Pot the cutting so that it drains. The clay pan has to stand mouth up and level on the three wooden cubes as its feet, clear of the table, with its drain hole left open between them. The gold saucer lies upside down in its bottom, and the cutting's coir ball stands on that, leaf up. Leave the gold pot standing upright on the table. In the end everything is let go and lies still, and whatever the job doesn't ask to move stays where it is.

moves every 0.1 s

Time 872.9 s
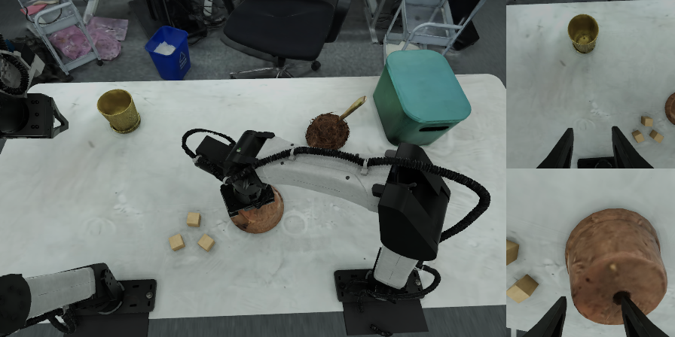C562 R492666311497600503594502535058 L404612331501588548600499499039

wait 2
R501492499
R501483499
R501472499
R501461499
R503456495
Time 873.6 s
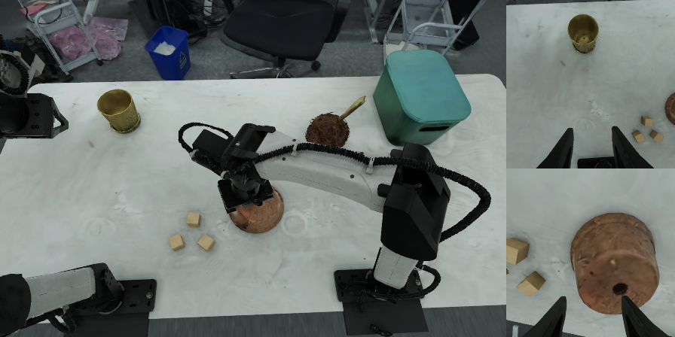C562 R490660312495600504594503535058 L404612331501588548600499499039

R508455490
R511472489499500497500
R511485490
R510494491
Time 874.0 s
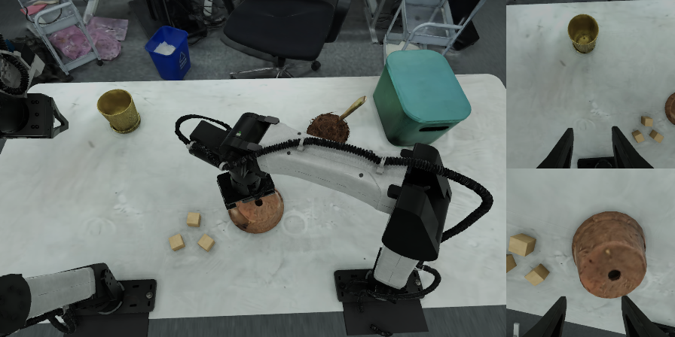C562 R491655312496600503594502535058 L404612331501588548600499499039

R508498492
R508499492
R505499494
R502498496
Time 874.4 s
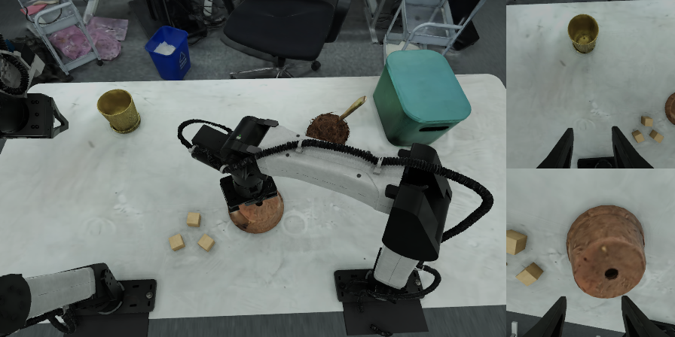C562 R493657311499600501594500535058 L404612331501588548600499499039

R500500497
R499499497
R499496498502501503500
R498493498502501503500
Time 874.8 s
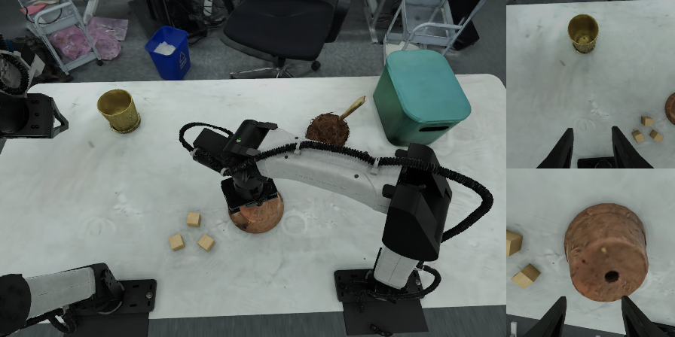C562 R494659311500600501594500535058 L404612331501588548600499499039

R498492498502501503500
R499492498502501503500
R499492498502501502500
R499493498
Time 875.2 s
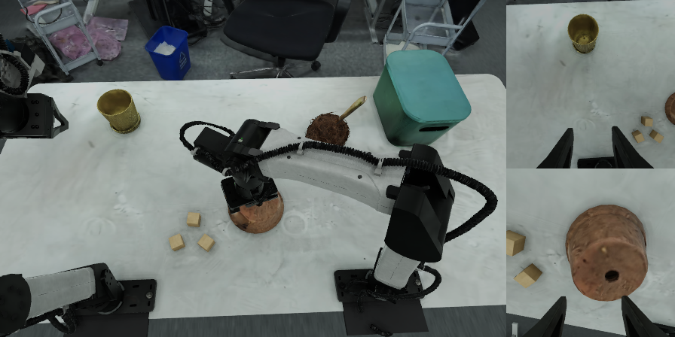C562 R493658311498600502594501534058 L404612331501588548600499499039

R499495498
R500498498
hold
hold
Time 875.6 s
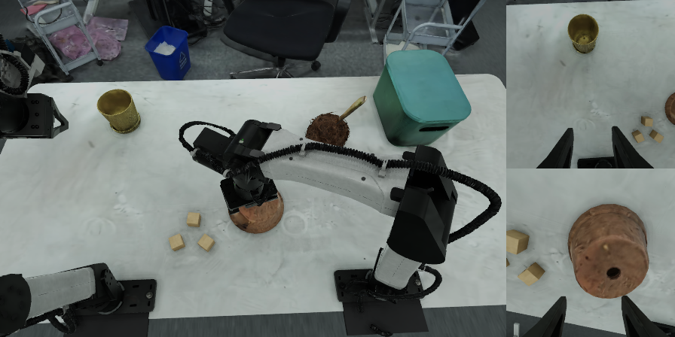C562 R493657310497600503594502534058 L404612331501588548600499499039

hold
hold
R500505501
R500508501
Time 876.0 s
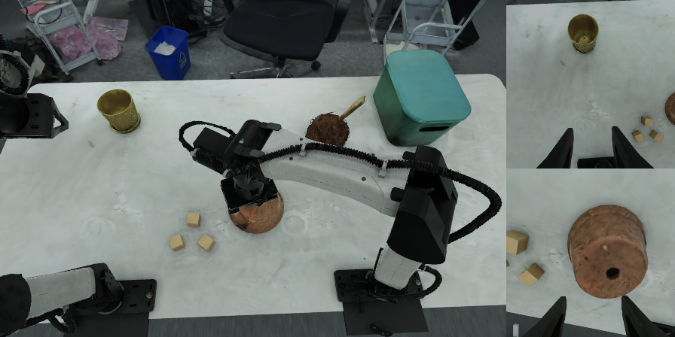C562 R493657310498600503594501534058 L404612331501588548600499499039

R499511501
R498513502500499501500
R497510502
R496510503
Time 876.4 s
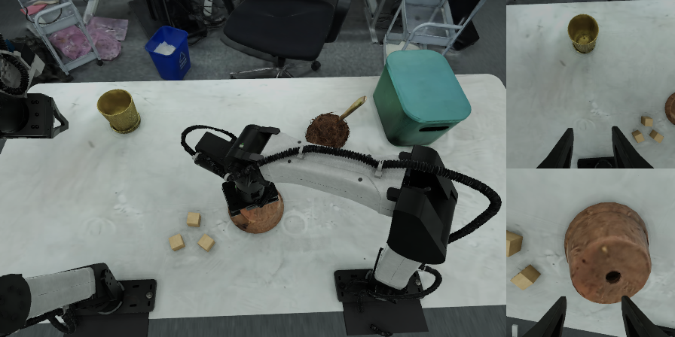C562 R494660310498600503594501534058 L404612331501588548600499499039

R495509504
R496511503
R497511503
R498509502
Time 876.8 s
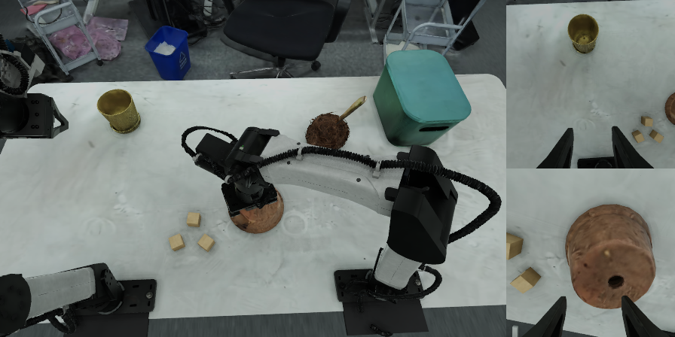C562 R493661310497600503594502534058 L404612331501588548600499499039

R497507503
R498507502
R499507502
R499507502
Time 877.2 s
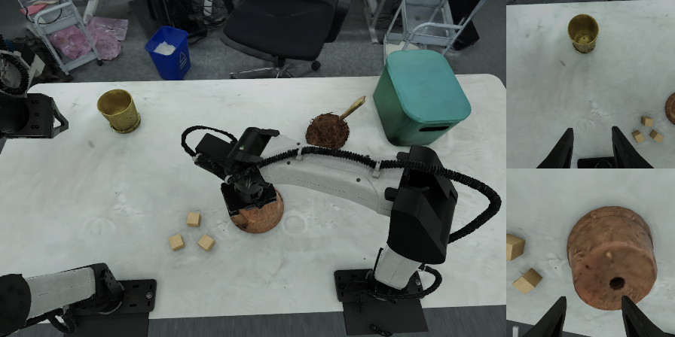C562 R493662310496600504594502534058 L404612331501588548600499499039

R500506501
R500506501
R500506501
R500505500
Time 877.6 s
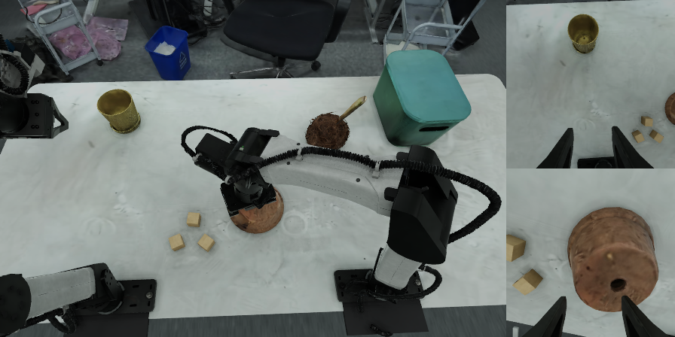C562 R492662311496600504594503534058 L404612331501588548600499499039

R500505499
R500504499
R500503499
hold
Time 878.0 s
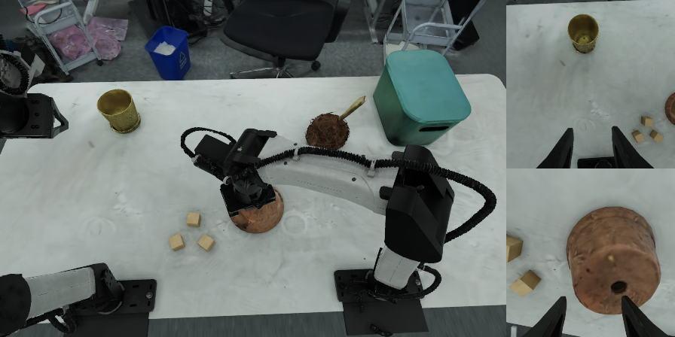C562 R492663311497600504594502535058 L404612331501588548600499499039

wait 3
R500502500
R499504501
R499508501
R499510501
R499510501
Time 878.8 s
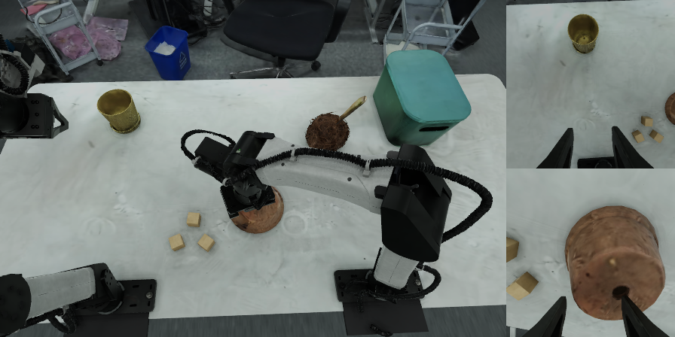C562 R492665311498600503594501535058 L404612331501588548600499499039

R499509501
R498509501
R499510502
R500510501
R500510501
R500510501
R500510501
R500510501
R500510501
R500510501
R500510501
R500510501
R500504500
R500498500
R500492500
R500486500
R499480500
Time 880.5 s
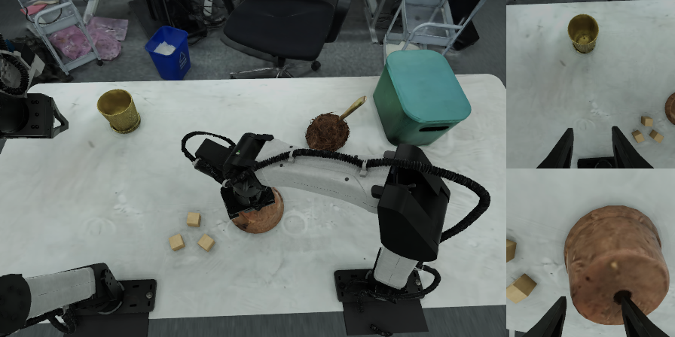C562 R492666311497600503594501535058 L404612331501588548600499499039

R499474499
R500480499
R502488498
R503494498
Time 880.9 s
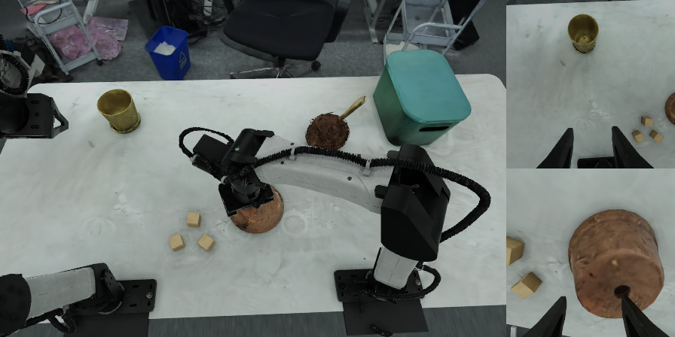C562 R491664311497600504594502535058 L404612331501588548600499499039

R503497498
R503498498
R503498498
R503498498
R502498498
R502498498
R502498498
R502497498
R501497499
R501497499
R501497499
R501497499
R501497499
R501497499
R502497499
R501497499
R501497500
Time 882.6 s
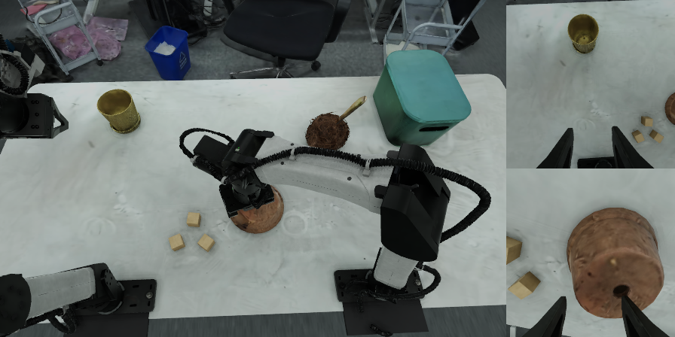C562 R492664311497600503594501535058 L404612331501588548600499499039

R501497500
R501498500
hold
hold
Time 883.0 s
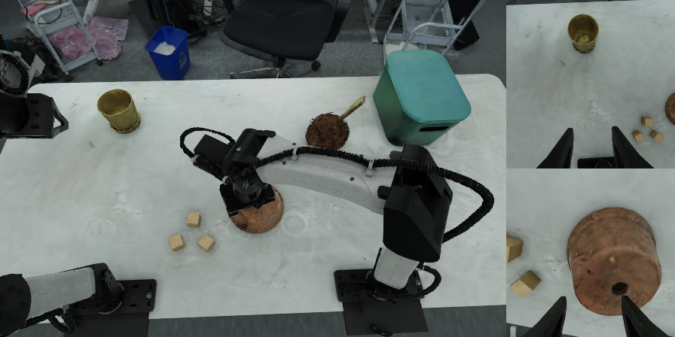C562 R492663311497600503594502535058 L404612331501588548600499499039

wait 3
R500503500499501500500
R500505500
R500509501
R500511502
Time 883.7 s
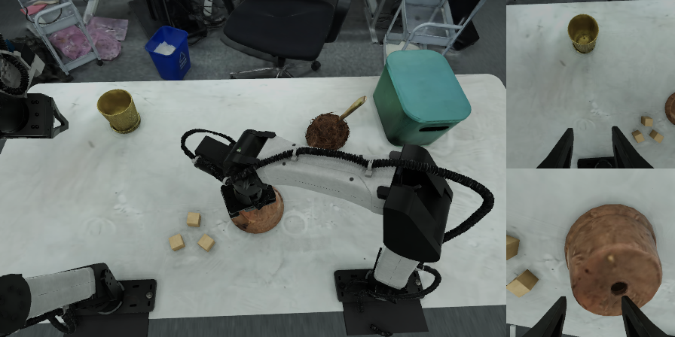C562 R493664310498600502594501535058 L404612331501588548600499499039

R498512503
R495512505
R492512507
R491513507501501503500
